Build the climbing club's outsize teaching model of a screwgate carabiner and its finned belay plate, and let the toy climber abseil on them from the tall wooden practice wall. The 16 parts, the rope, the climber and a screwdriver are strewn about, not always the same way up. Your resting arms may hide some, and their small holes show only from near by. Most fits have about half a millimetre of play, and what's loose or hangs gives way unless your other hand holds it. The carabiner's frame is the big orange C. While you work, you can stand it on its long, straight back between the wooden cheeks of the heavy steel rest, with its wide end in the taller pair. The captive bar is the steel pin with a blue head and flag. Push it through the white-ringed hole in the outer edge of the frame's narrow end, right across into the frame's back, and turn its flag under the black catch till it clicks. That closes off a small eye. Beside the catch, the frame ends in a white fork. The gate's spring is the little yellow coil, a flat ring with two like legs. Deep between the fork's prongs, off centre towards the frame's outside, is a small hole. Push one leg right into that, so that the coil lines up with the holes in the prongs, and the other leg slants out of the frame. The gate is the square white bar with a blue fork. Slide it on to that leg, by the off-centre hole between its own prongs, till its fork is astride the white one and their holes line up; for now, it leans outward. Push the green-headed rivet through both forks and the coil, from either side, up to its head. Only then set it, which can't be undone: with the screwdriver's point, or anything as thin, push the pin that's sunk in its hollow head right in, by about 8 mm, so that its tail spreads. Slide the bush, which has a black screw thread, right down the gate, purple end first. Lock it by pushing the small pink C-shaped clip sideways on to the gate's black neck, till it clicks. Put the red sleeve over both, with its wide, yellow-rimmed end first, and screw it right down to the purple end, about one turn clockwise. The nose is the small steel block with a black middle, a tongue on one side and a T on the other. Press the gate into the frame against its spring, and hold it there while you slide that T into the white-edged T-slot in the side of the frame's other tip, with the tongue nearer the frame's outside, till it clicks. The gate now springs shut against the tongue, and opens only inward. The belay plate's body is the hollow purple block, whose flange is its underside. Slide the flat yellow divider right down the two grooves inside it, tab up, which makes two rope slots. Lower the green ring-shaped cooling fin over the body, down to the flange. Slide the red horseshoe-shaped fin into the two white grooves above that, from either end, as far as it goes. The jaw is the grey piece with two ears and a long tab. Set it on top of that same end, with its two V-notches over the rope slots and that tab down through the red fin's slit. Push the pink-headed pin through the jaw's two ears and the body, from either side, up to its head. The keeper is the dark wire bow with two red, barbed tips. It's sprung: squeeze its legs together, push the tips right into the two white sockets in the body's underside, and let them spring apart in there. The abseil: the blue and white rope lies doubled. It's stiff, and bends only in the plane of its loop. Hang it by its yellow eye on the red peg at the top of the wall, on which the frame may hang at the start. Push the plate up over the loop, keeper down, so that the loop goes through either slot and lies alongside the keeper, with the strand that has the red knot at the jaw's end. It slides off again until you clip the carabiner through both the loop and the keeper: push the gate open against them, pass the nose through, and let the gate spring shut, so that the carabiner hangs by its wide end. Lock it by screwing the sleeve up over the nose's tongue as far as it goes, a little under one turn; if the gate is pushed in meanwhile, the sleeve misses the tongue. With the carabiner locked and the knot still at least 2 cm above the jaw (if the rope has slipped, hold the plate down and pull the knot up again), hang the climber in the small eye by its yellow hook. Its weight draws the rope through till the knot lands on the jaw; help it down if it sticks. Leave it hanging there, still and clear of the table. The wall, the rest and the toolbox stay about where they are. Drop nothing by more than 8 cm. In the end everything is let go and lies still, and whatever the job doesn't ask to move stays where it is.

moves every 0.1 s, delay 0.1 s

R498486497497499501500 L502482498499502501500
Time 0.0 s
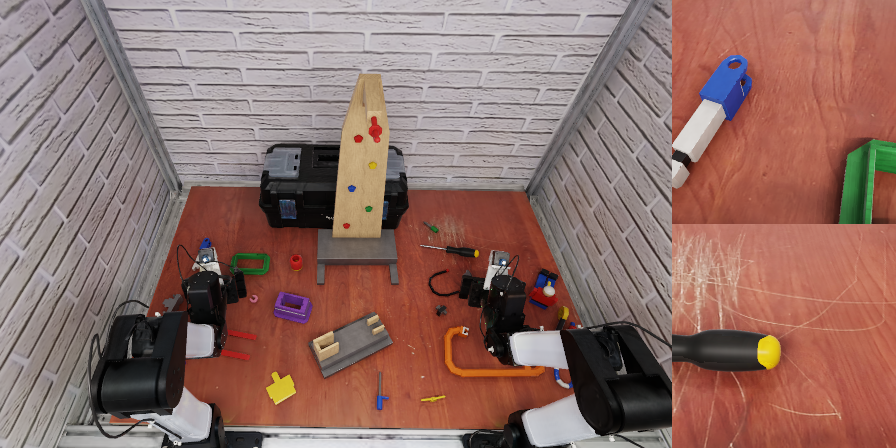C551 R597702376523541589597490480093 L425705379478542588597505522093

R496473495495498502500 L503465496497503502500
R490473489489497504460 L508459492494509505460
R485481485484496507460 L513463491491515508460
R482505475474495508462 L517488484484520510461
R479520468468494509482 L519505478479522511482
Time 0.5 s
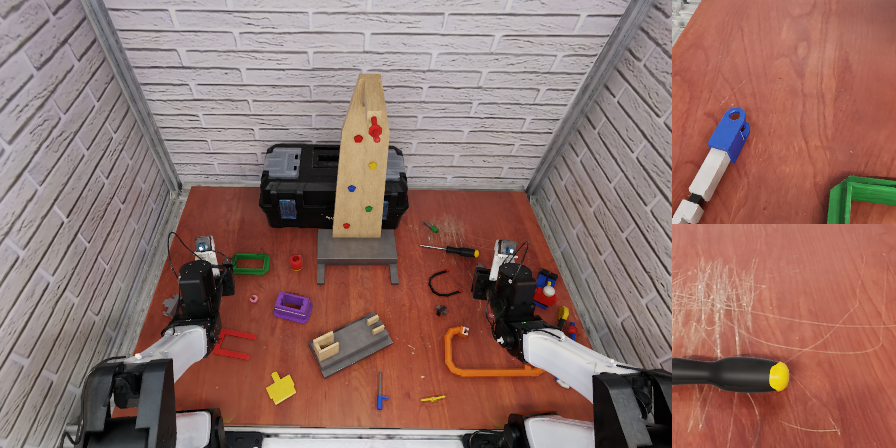C551 R595692375518546587598492483049 L427692377483543589598509515050

R478521464466495509491 L521506476480524510490
R478516464468496509500 L522499478483525510500
R478512464469497509500 L522493479486526509500
R479511463469498508500 L523492478487527509500
R479511462468499508500 L523491477488528507500
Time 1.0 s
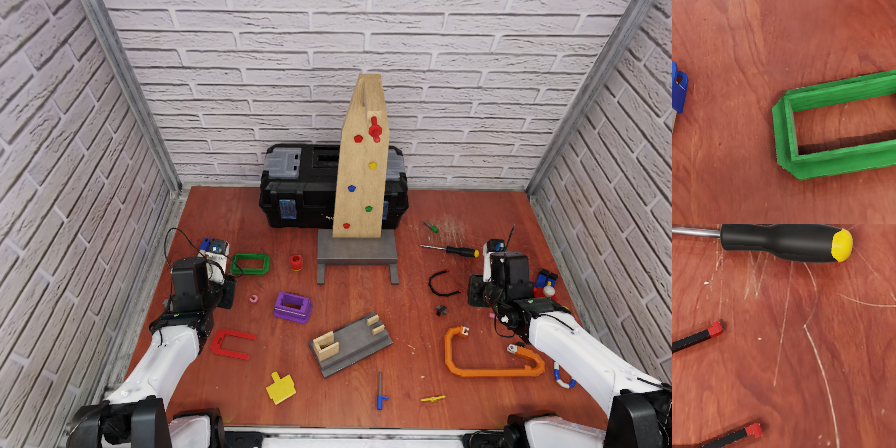C551 R587696366507575566600498491036 L433693369499561580597520486036

R479512461467500507500 L524490476489529506500
R480511460467501506500 L525490476491529505500
R481509460467502506500 L527489474492530504500
R482507460468503505500 L527488473493531503500
R482506459468504504500 L527486473494531502500
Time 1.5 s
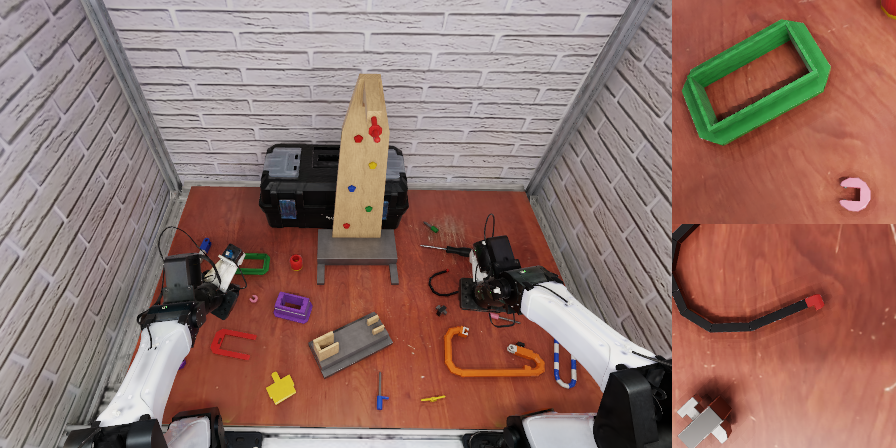C551 R579699356500594535600503492036 L441692361518572567586522454036

R482505459468504503500 L527485473496531500500
R482504459467505502500 L529486471496532498500
R483502459467506500500 L529486470498532496500
R483500458467506499500 L530485470499532495500
R489498465476505499500 L531485469500531493500
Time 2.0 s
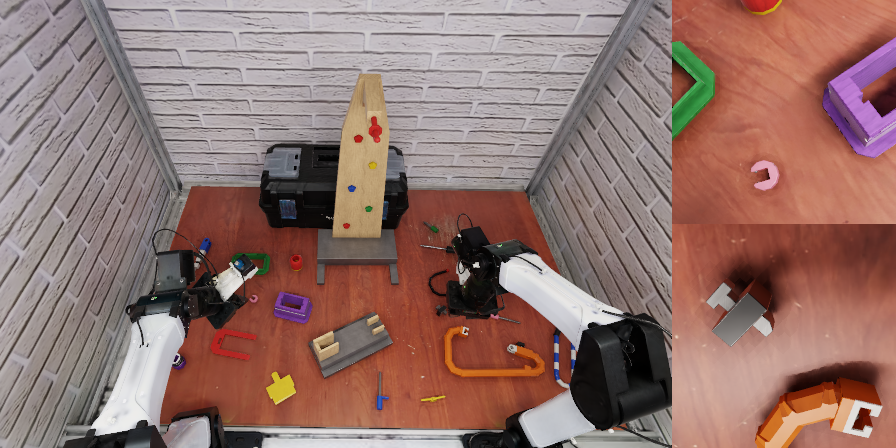C551 R572702347497600501599503487036 L448688353538576553565519426036

R495496473484504499500 L532485469500531491500
R500494481490503499500 L532484468502531489500
R501494486493502499500 L532483468503530487500
R501494489495501499500 L532481466505529485500
R501495490495500499500 L533479466507528484500
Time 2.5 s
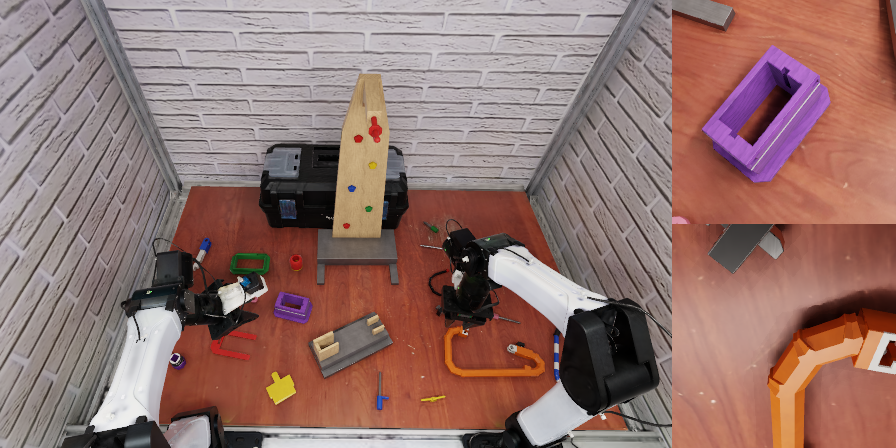C551 R569702342497599487599501483036 L457686343559572536538514409036

R501496492496500499500 L532478468509525483500
R500497494497500499500 L530479471509521482500
R500499496 L527481473508518483500
L521485478505513487500
L518486480504510488500
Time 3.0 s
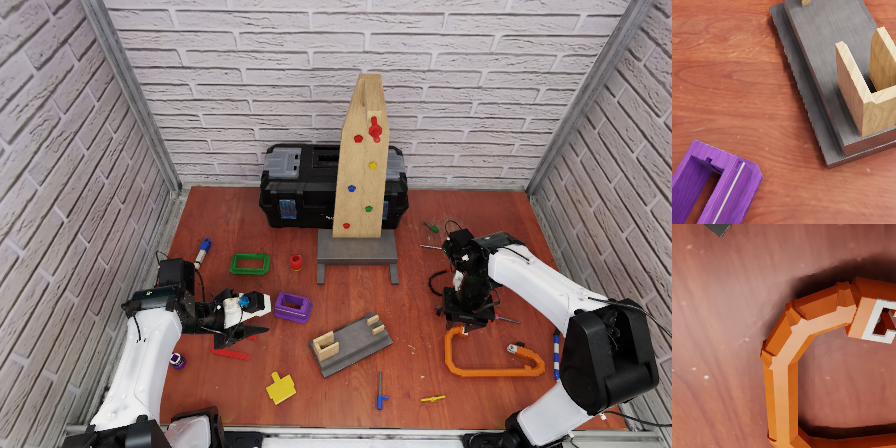C551 R570701339498599484599500483036 L465682335576560525517519403036

L516487482504508488500
L516488481503508488500
L516488482503507489500
L515487483503507489500
L515487483503506489500
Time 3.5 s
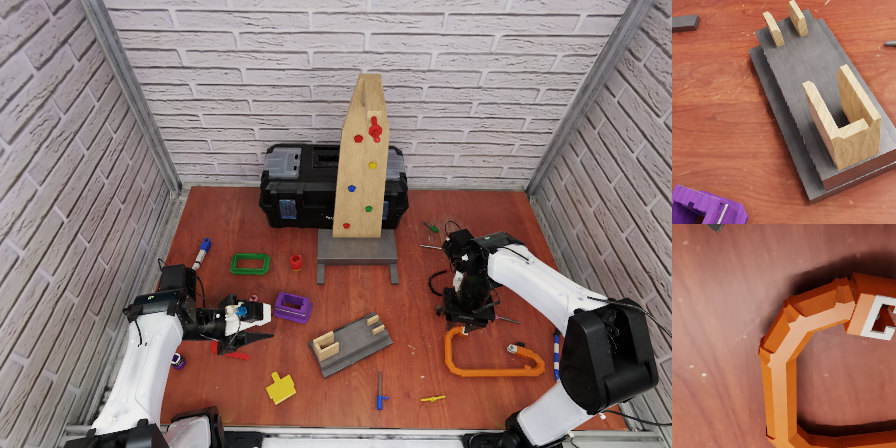C551 R570701339498599483599499483036 L468680331582553522511523403036

L514488484502506489500
L512489486501505490500
L510490488500504492500
L508490490500503493500
L508491490499503494500
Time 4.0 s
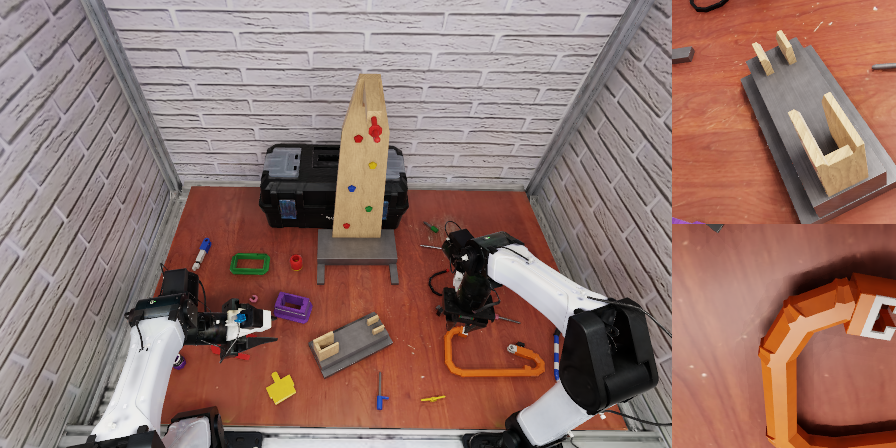C551 R570701339498599483599499483036 L471679329585548521508526404036

L507492490499503494500
L507492490499502494500
L505493492499502495500
L504495495499501497500
L502498498
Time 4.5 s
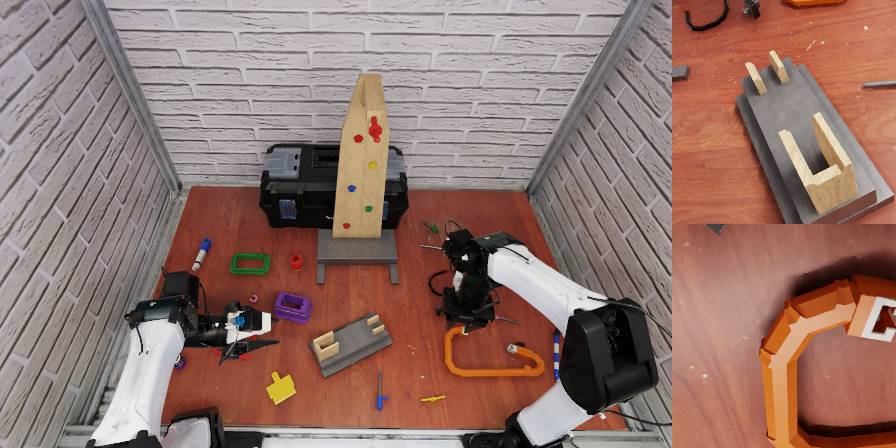C551 R570701339498599483599499483036 L472677327588544519508526404036

hold
hold
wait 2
R498515499
R497527498
R497535495
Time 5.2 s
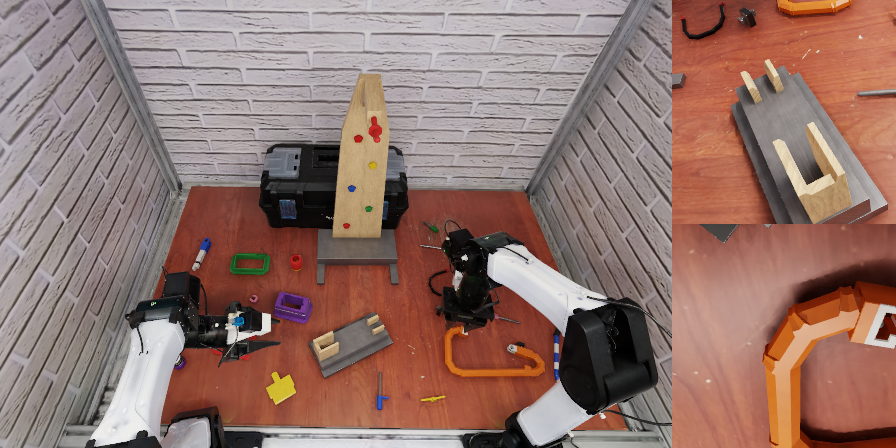C551 R569703340497599484599500483036 L473677327588543518507525404036

R499528495
R498523498
R498520499
R499521496
R500520494
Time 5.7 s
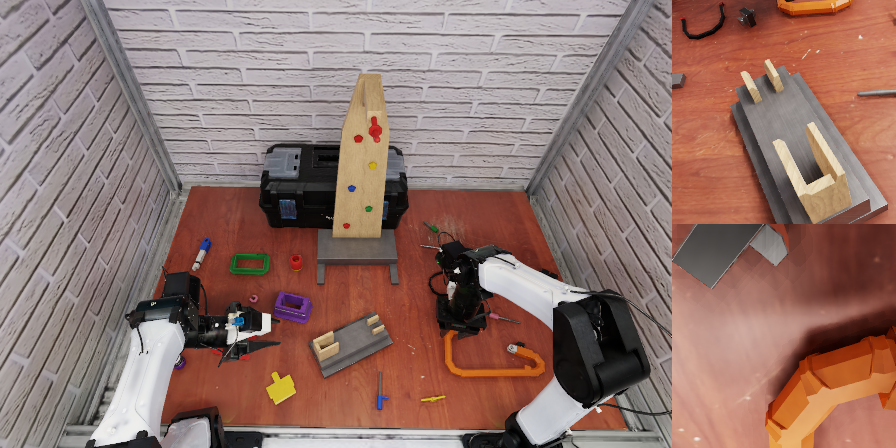C551 R568712339498599484599499483036 L473677327588543518507525404036

R500517495
R500514495
R500513494
R500513493
R501514492
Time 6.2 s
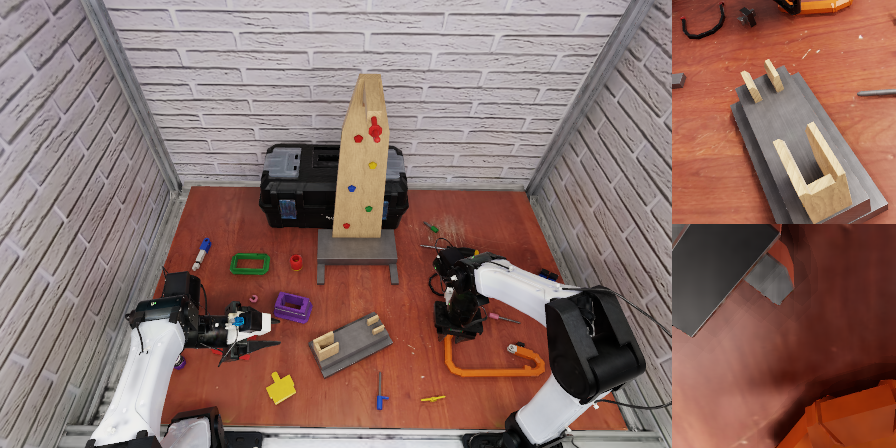C551 R568717339498599485599500483036 L473677327588543518507525403036

R501512493
R501508493
R501505494
R501504493
R502504493
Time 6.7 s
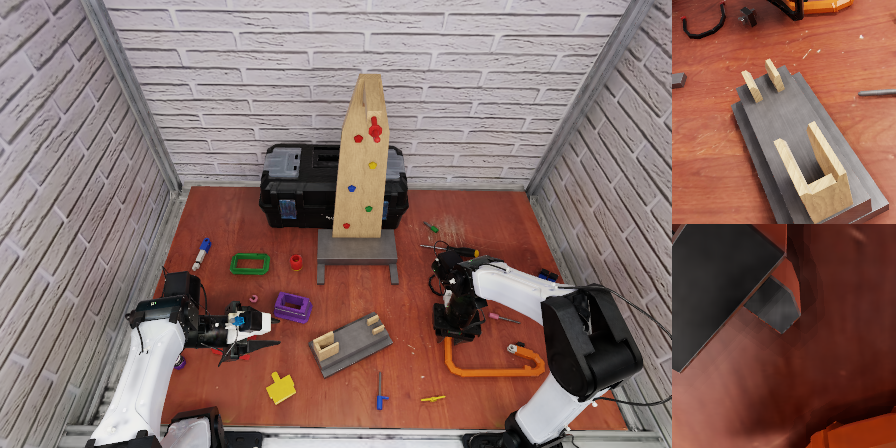C551 R568719339498599485599500483036 L473677327588543518507525404036

R502504492
R501503493
R501502496
hold
hold
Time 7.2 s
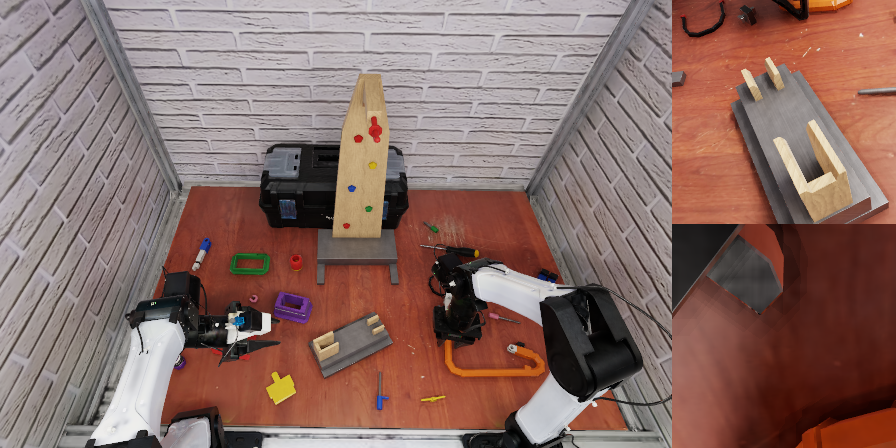C551 R568720337498599484599499483036 L472677327588544518507525403036

hold
R500500500501500500464
R500500500501500500464
R500500500501500500485
R500500500501500500485
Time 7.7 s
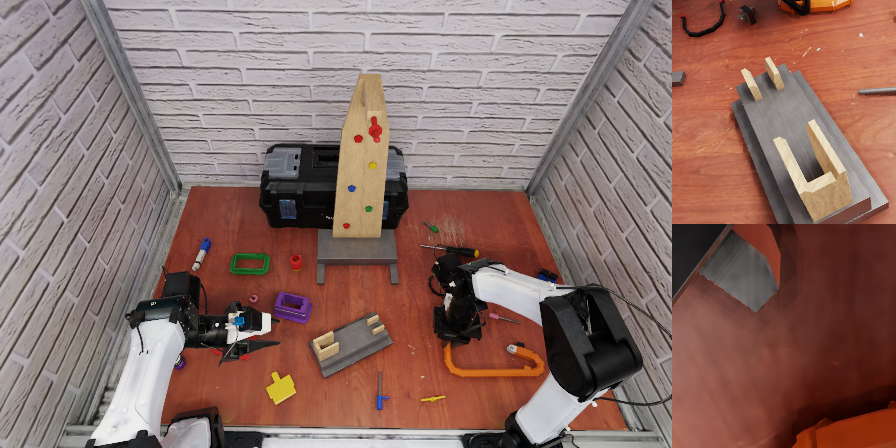C551 R568720337498599484599499483016 L472677327588544518507525404036

R500500500501500500485
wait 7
R500480501
R500460501
R492452500505496499490
R484450500511492498490
R478461495515488495490
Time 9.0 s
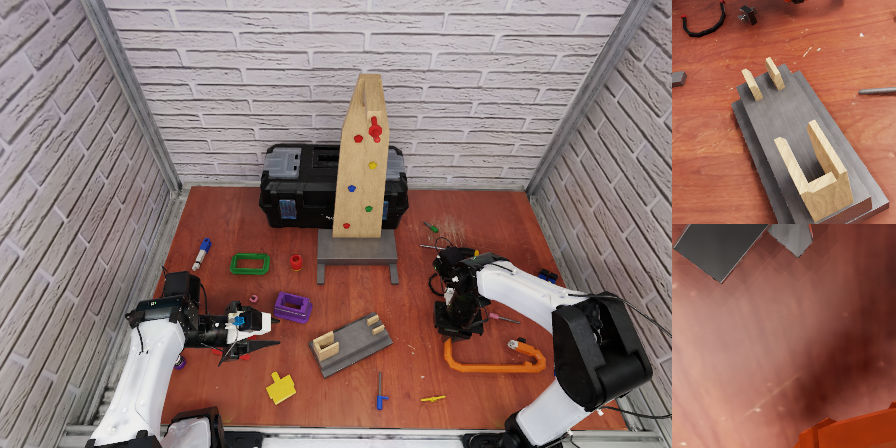C551 R566712338497599488599502485016 L472677327588544518507525404036

R479471494517487493490
R480476499520488493490
R481478502523490494490
R480479505525491495490
R477478508527491497490
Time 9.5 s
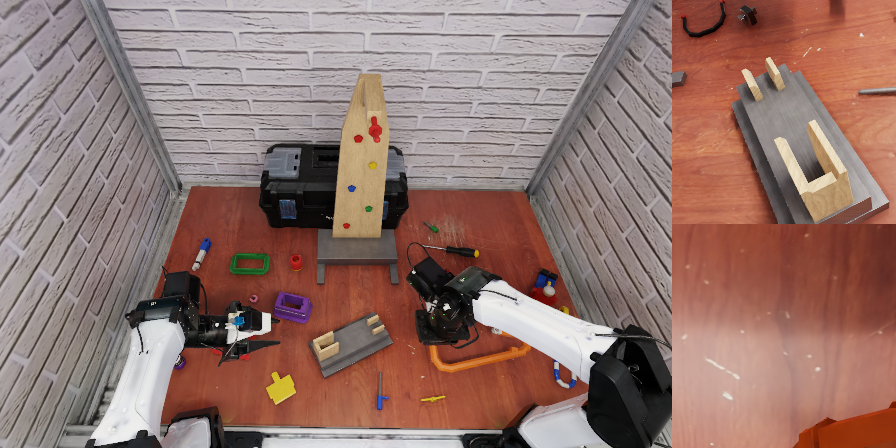C551 R554703333500600510600499506016 L472677327588544518507525404036

R475477511528492498490
R474475512529492500490
R472473514530493502490
R471472514531493503490
R469470515532494505490
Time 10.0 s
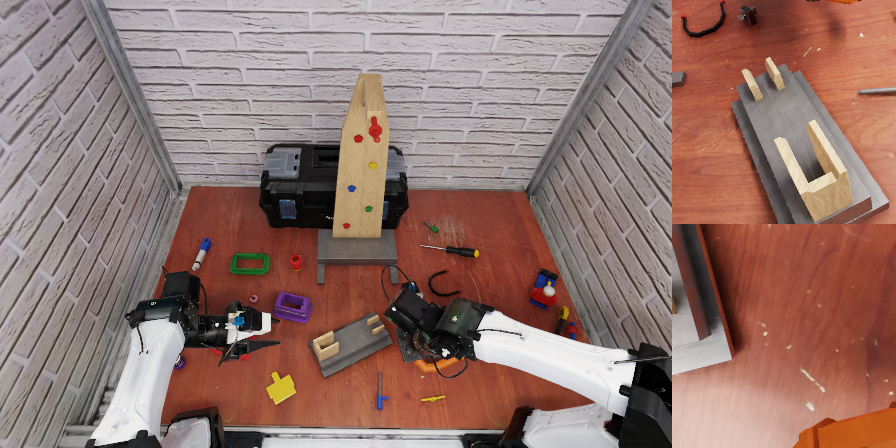C551 R542698331497593537597495523016 L472677327588544518507525404036

R467468515532495507490
R465465515532496510490
R464462516532497512490
R463461515531498514490
R462460515530498515490
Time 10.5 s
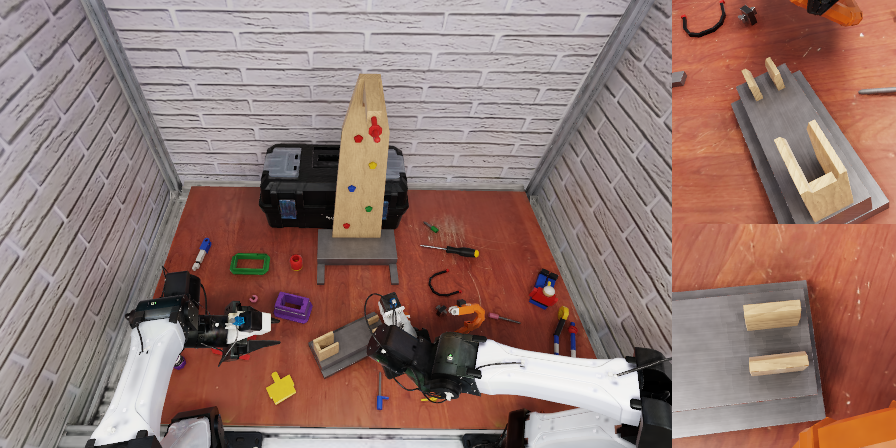C551 R529693330484577562594493534016 L472677327588544518507525404036

R462459514529499516490
R462458513528499517490
R462458512526500518490
R461460511525500519490
R460460510523501520490
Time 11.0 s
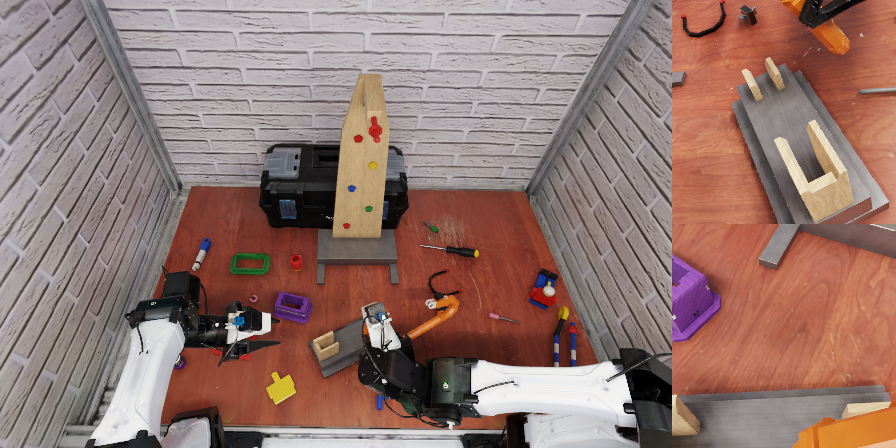C551 R516685330467554577592499540016 L472677327588544518507525404036

R460459508522501521490
R471462508517502518490
R474462508515503518490
R477464507513503517490
R477468506511503516490
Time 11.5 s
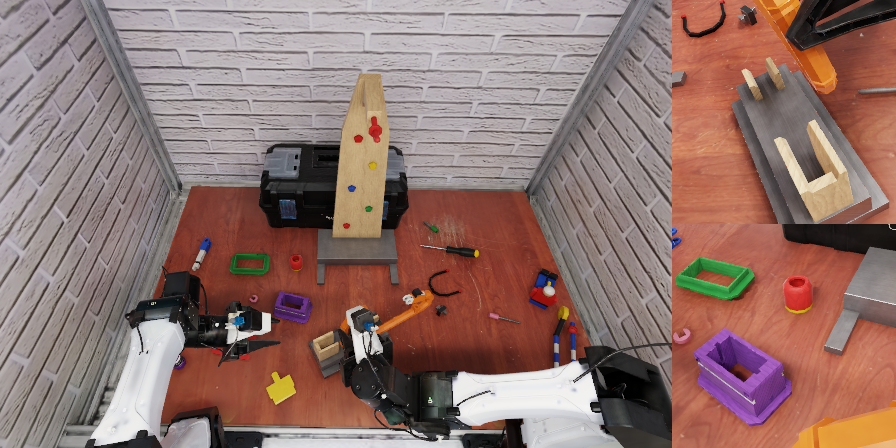C551 R504679330456534583590508543016 L472677327588544518507525404036

R479471505510503515490
R485473505508503513490
R489478506507503510490
R493483505506503508490
R494489505505503507490
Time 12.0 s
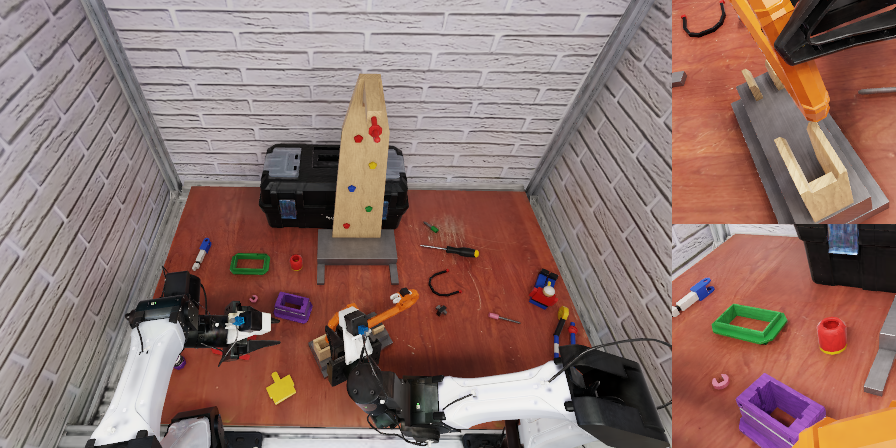C551 R498676330453523585588515545016 L472677327588544518507525404036

R495494505505503506490
R496495505505503505490
R496494504504503505490
R496489504504503505490
R497487504504503505490
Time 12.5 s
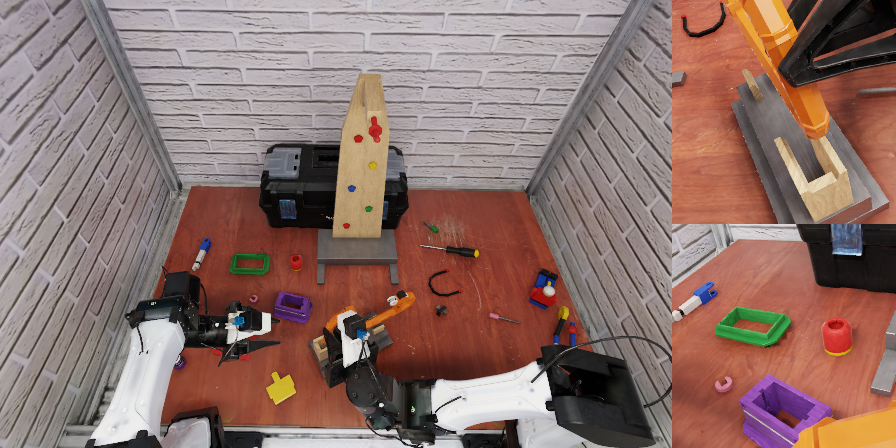C551 R497679330452521585588517545016 L472677327588544518507525404036

R498486505504503504490
R498488505503503503490
R498489505503503503490
R498489505503503503490
R498489504503503503490
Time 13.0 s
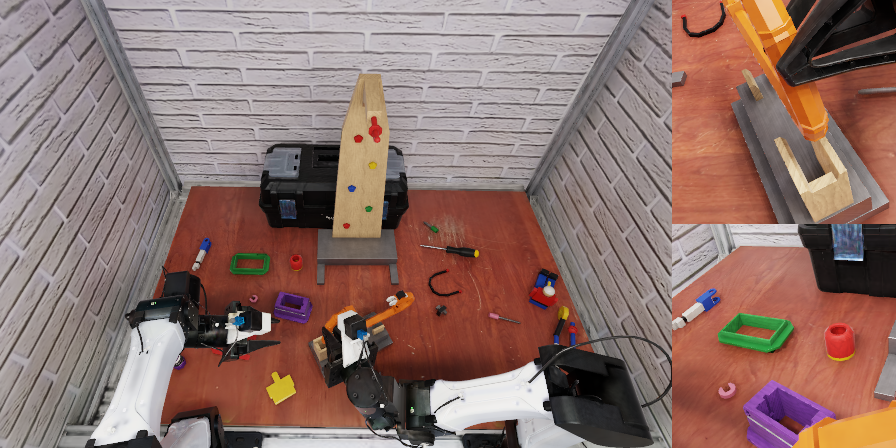C551 R496678330452519586588518545016 L472677327588544518507525404036

R498490503502502502490
R498491502
R497493501
R498496501
hold
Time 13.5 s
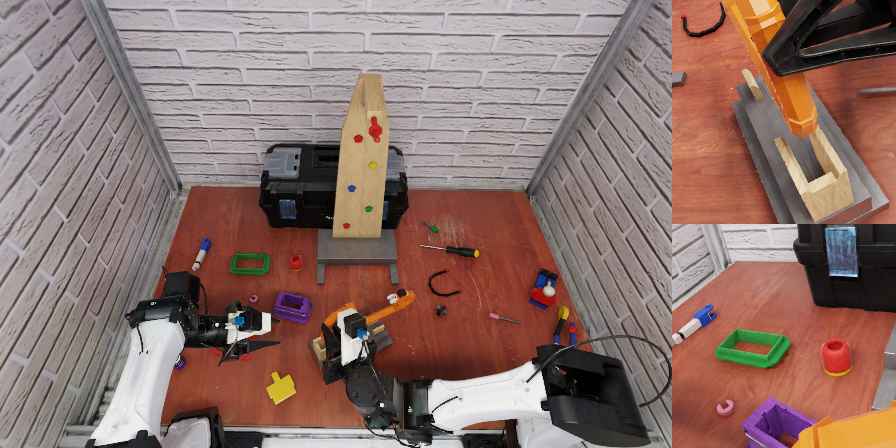C551 R496676331454517587588518543016 L472677327588544518507525404036

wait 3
R500502502
R500504504
R499505504
R498507504
R497507502
R497507501
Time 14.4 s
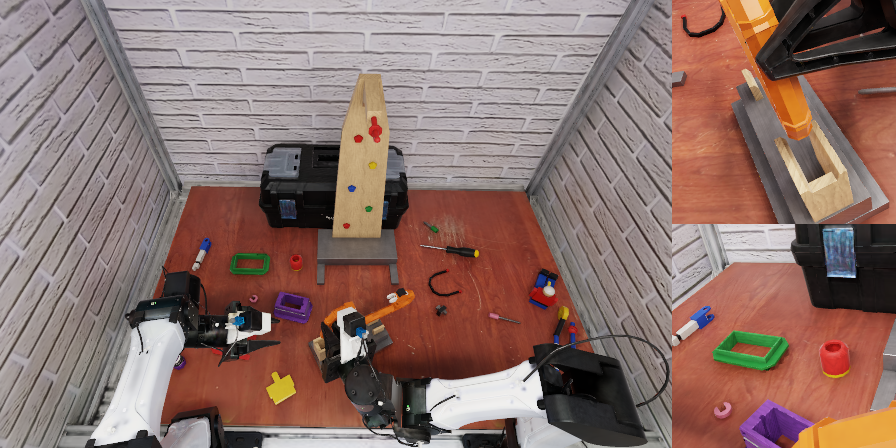C551 R496676332455517588589518542016 L472677327588544518507525404036

R498505500
R499503500
R499503500
R500503500
R500504500
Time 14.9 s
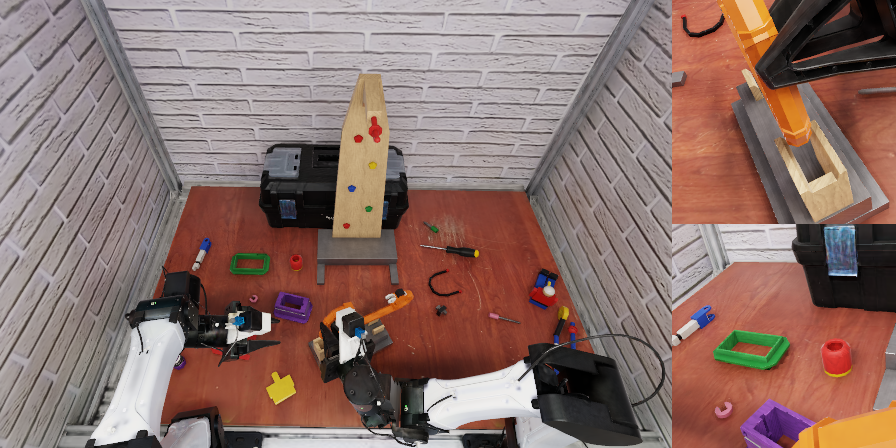C551 R495677332455516588589519542016 L472677327588544518507525404036

R500504500
R500504500
R500504500
R501504500
R501504499
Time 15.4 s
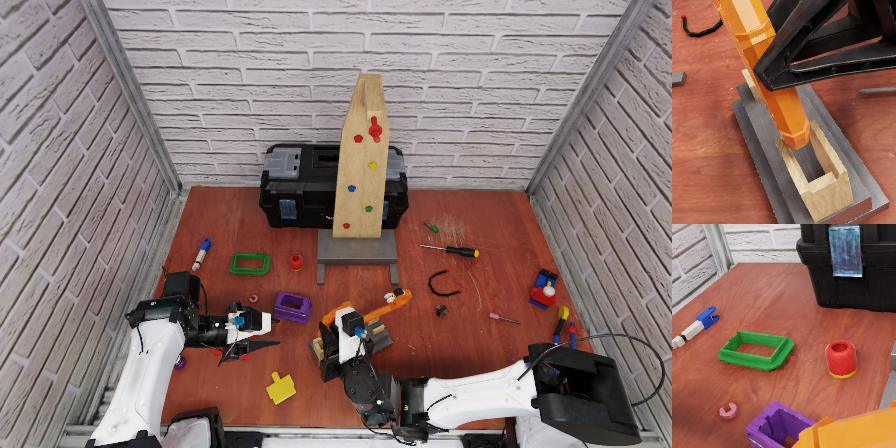C551 R495677332453516587588519543016 L472677327588544518507525404036

R502504499
R502503500
R501501500
hold
hold
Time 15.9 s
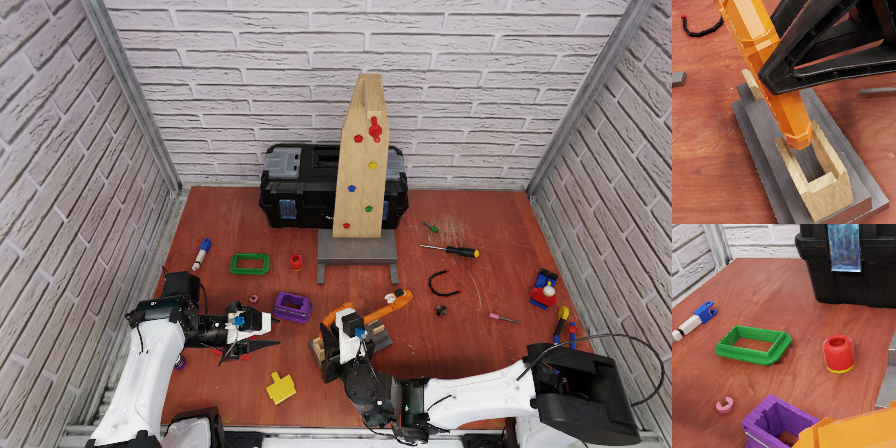C551 R495678332453517587588518544016 L472677327588544518507525404036

hold
R500502500
R500505500
R500508500
R500509500
R500508500
R500507500
R500507500
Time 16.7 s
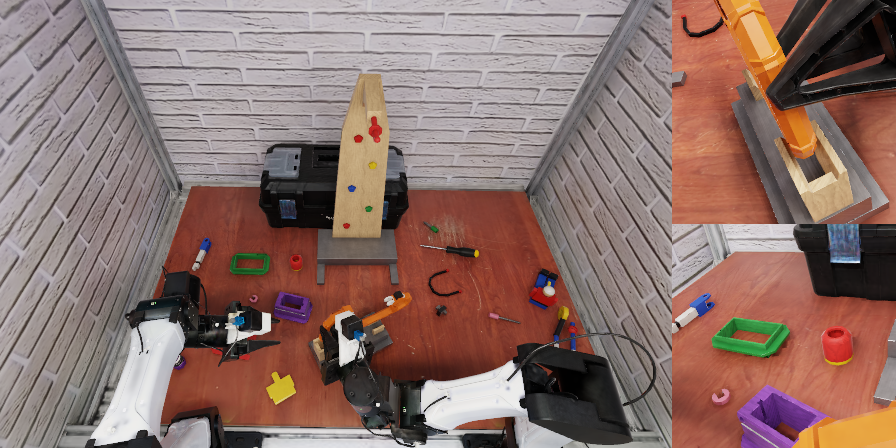C551 R495681332454517587588518544016 L472677327588544518507525404036

R500506500
R500500500
hold
hold
hold
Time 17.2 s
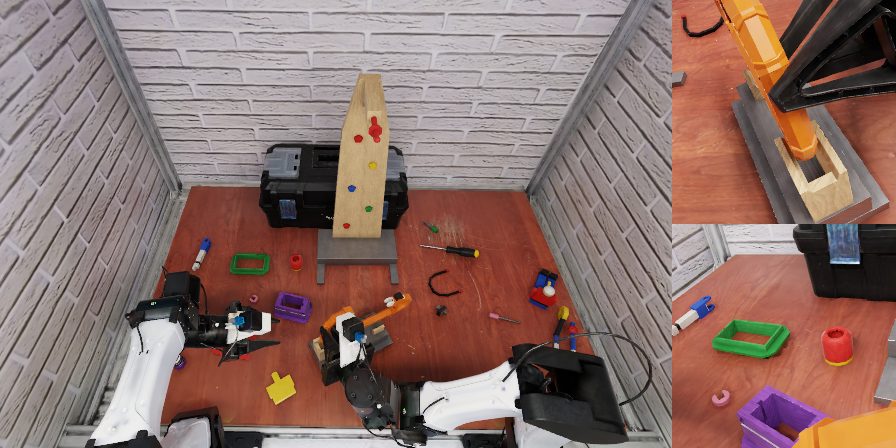C551 R495682332454516587588518544016 L472677327588544518507525404036

R499501500
R499501499499500499490
R499504499
R499507499
R499508499
R499511499
R499513499
R499515499
R499517500
R500500500500500500490
hold
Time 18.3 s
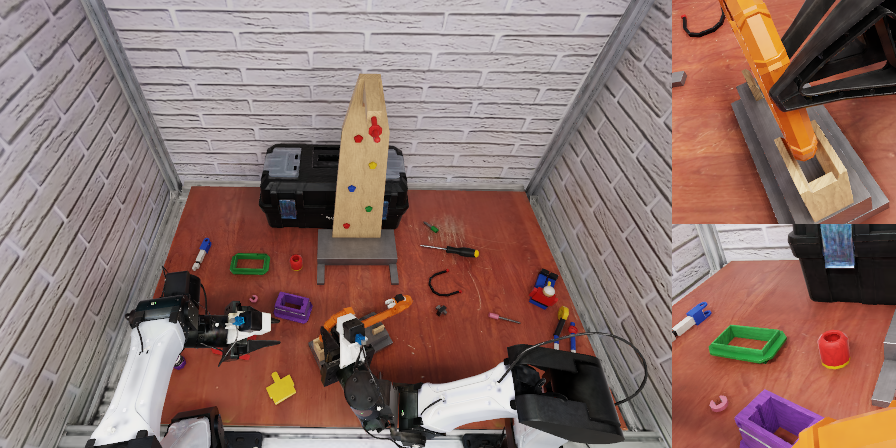C551 R496682332455515588589519542016 L472677327588544518507525404036

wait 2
R500500500
R499499500498499499490
R499498500498499498490
R499497501498499498490
R499492500
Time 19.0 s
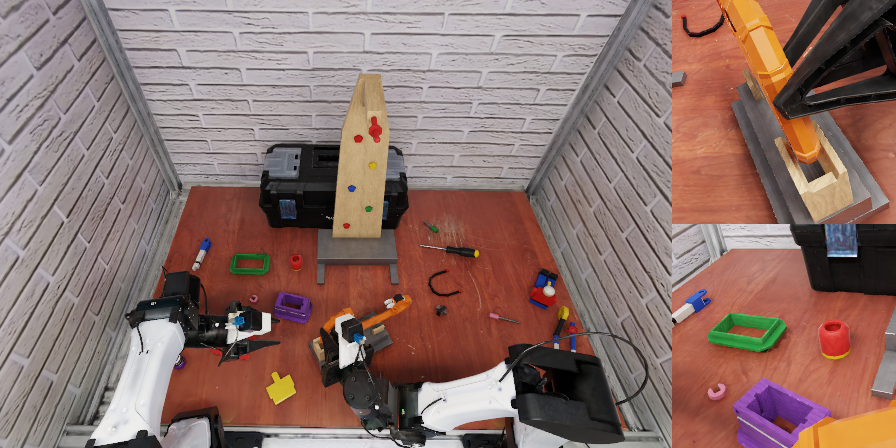C551 R495684332454518587589517543016 L472677327588544518507525404036

R499489499
R499488499500501503490
R500488499500501503490
R500488500501501503490
R500490500501501503490
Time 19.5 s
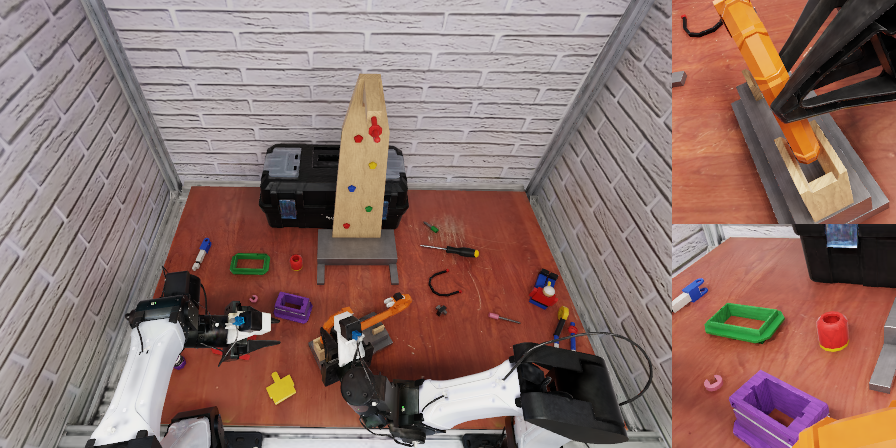C551 R495683332454520587589516543016 L472677327588544518507525404036

R500493500501501503490
R499496500
R500497500
R499497499
R499498499
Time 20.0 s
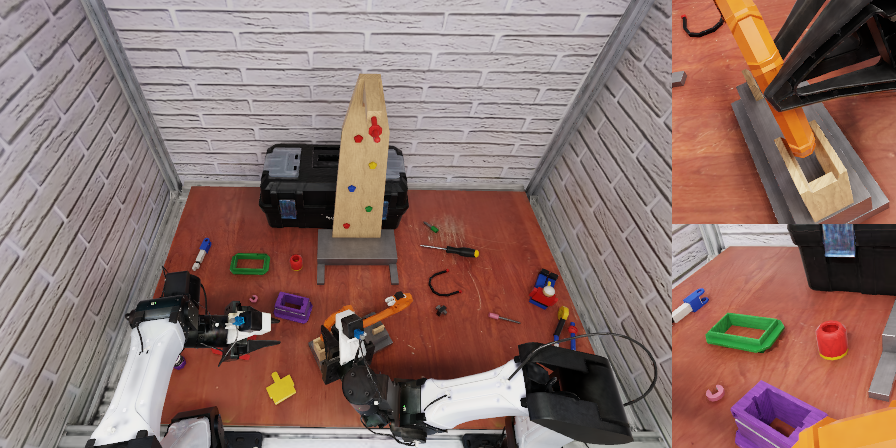C551 R496682332455519587589518542016 L472677327588544518507525404036

R499499499
hold
hold
hold
hold
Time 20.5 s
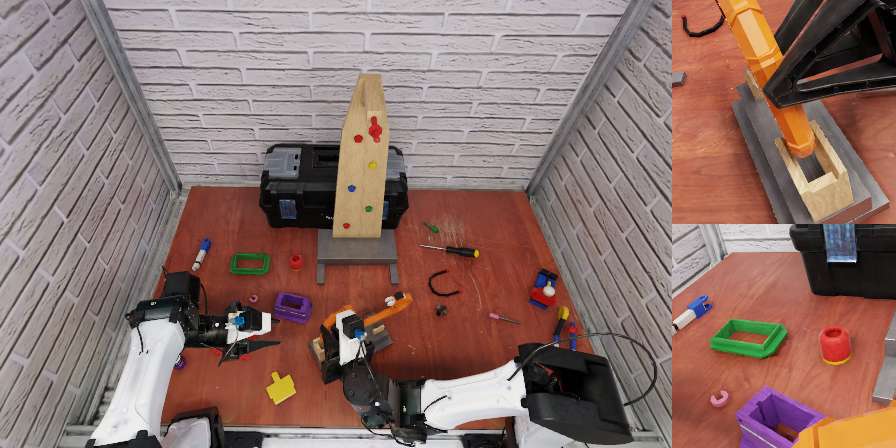C551 R496681332454518587589519542016 L472677327588544518507525404036

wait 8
R500501499
R501501498
R501503498
R501505499
R502508500
R502511500
R502513500
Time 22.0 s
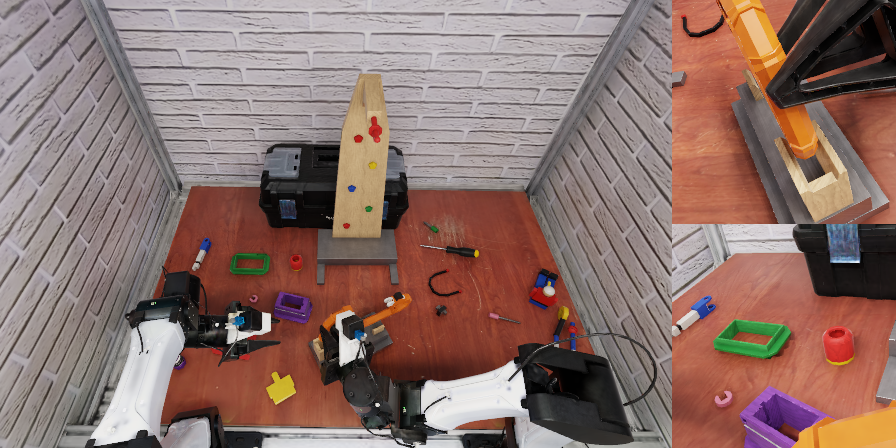C551 R495681332454517587588520543016 L472677327588544518507525404036

R503516500
R504517499
R503518500
R503521500499500496490
R503524500499499496490
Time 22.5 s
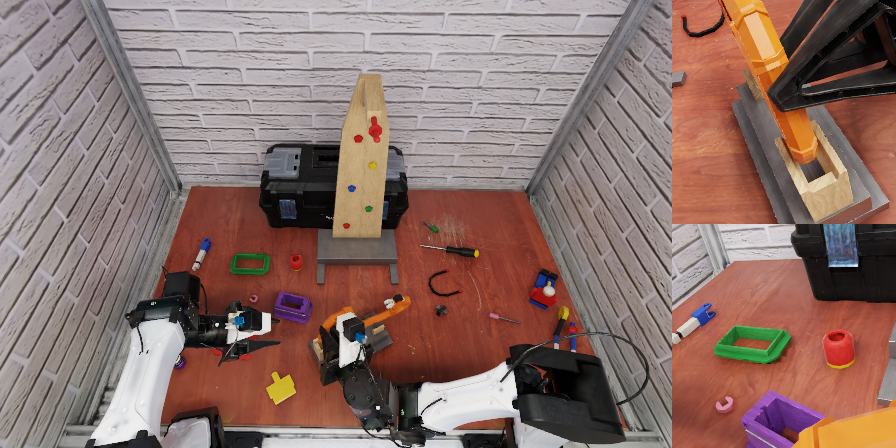C551 R495681332455515588588521542016 L472677327588544518507525404036

R500500500500500500490
hold
hold
hold
R500501501499499498490
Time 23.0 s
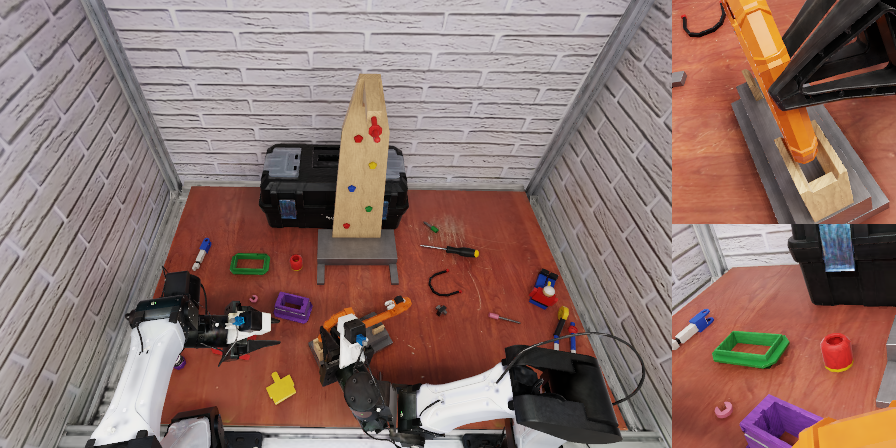C551 R495681332456514589589522541016 L472677327588544518507525404036

R500500501499498496490
R501499501498497495490
R501496500498497495490
R502495500499499497490
R502497501
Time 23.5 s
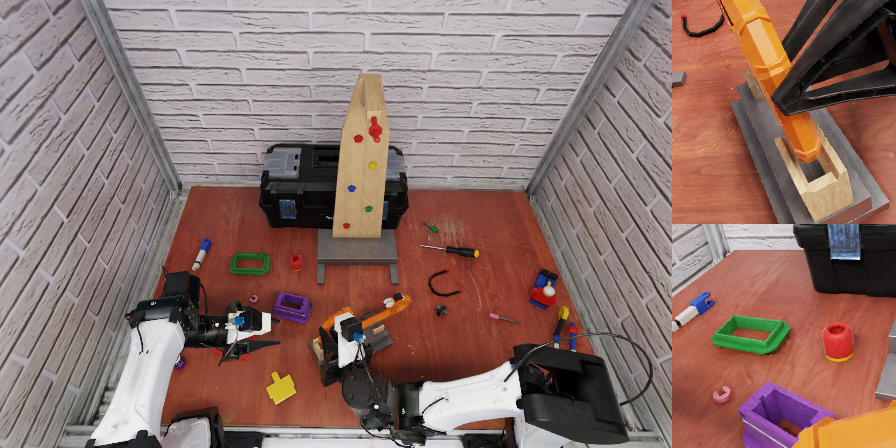C551 R495681331454518587588518543016 L472677327588544518507525404036

R501498501
R501498501
R501498501
R501498501
R501498501
R501498501
R501498501
R501498501
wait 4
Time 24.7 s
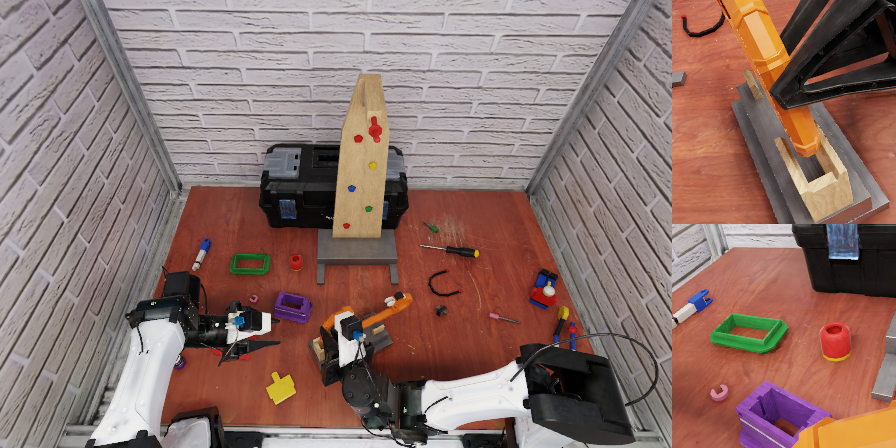C551 R495681331454519587589517543016 L472677327588544518507525404036

R500501500
R500503500
R500506500
R500507500
R500509500
R501513500
R501517500
R502521500
R502524500499500497490
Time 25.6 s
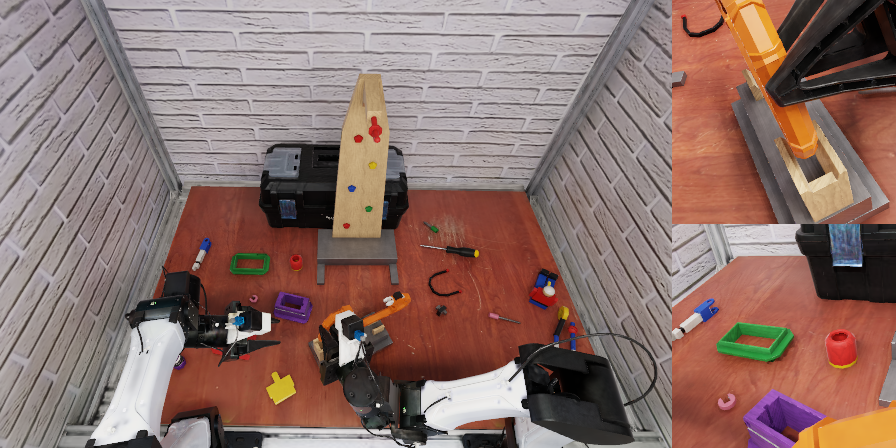C551 R495680332453517587588520543016 L472677327588544518507525404036

R503525500499500497490
R502522500
R502522499
R502522499
R502521499
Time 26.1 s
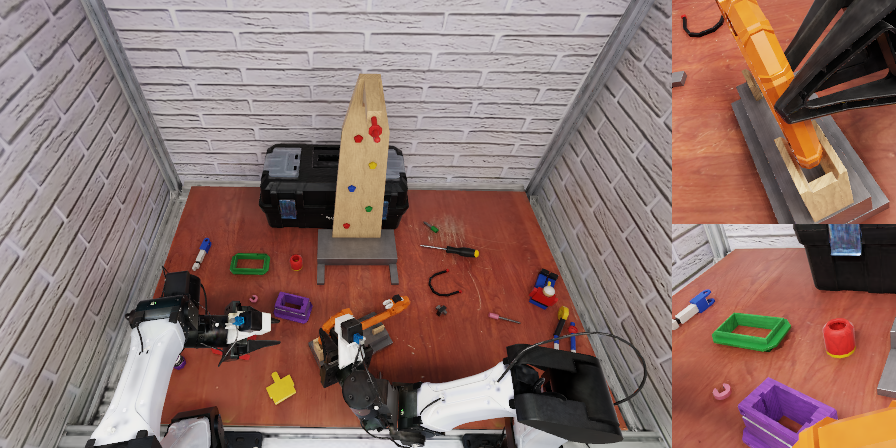C551 R495684332454517587588519543016 L472677327588544518507525404036

R502522499
R502522499
R503523499
R503524500
R503524500
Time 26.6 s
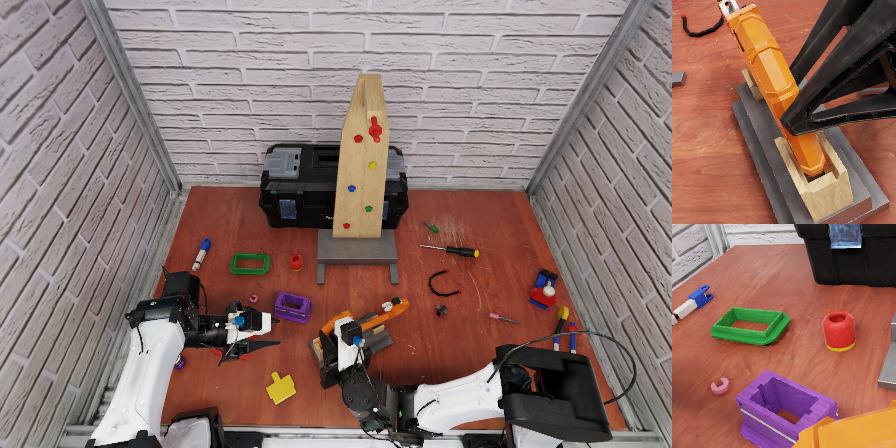C551 R495687331454517587588519543016 L472677327588544518507525404036

R503522499
R503519499
R503517499
R503515500
R503516499
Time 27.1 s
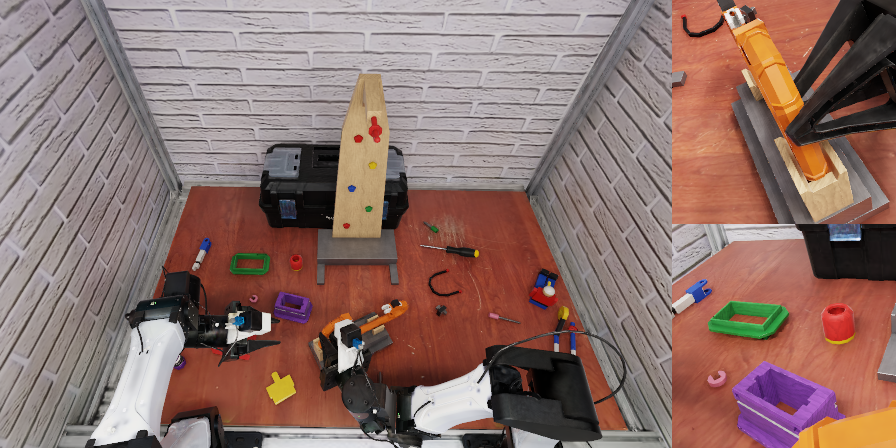C551 R495689331454517587588519543016 L472677327588544518507525404036

R503516499
R503516499
R500500500500500500490
R500500500
hold
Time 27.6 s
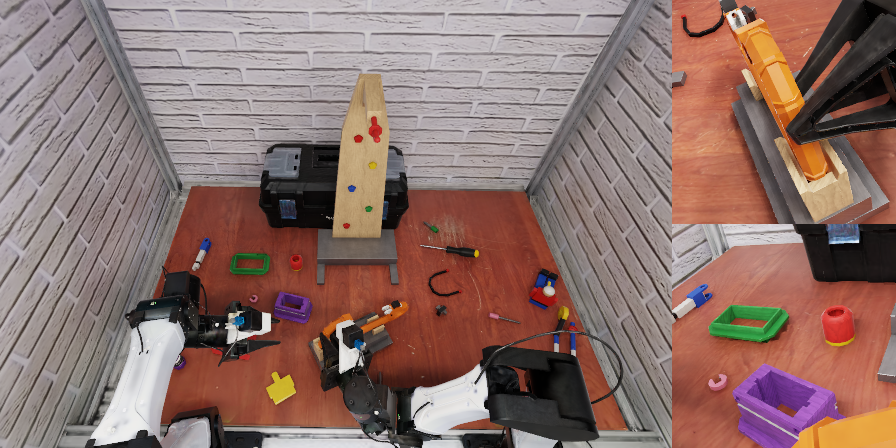C551 R495689331454516587588521543016 L472677327588544518507525404036

hold
R501501500500500497490
R501502499500500495490
R501503499500500496490
R501504499500500496490
R502506500500500496490
R502508500500500496490
R502510500500500496490
R501512499500499496490
R502513499500500496490
R500500500500500500490
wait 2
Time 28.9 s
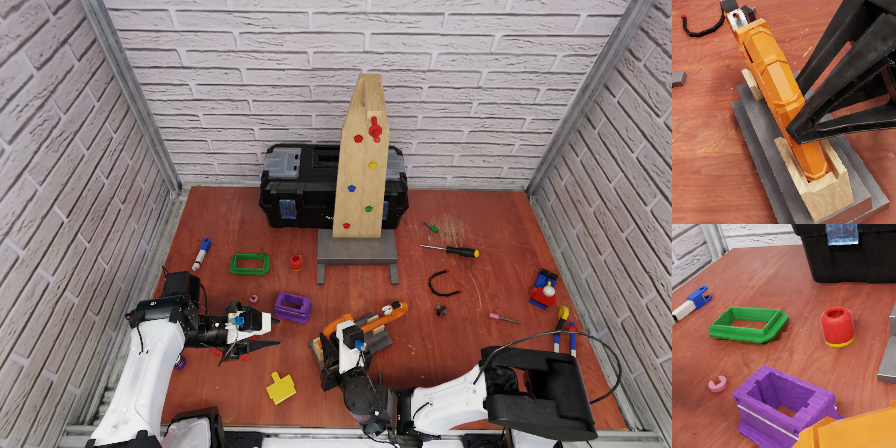C551 R495689331454515587588521543016 L472677327588544518507525404036

hold
R501501501500500497490
R502501502499499495490
R502501502499499495490
R502501502500499495490
R502502501500500496490
R500499500
